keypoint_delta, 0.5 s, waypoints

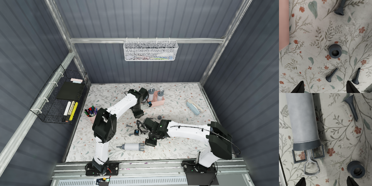R 50 822 279, -32 95 4, 14 0 99, 58. L -20 787 456, 0 100 8, 42 7 -90, 57. Camera 900, 0 77 64, 100 0 0

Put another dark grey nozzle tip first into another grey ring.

R568501511484496502492496510 L506520497459493471473503468
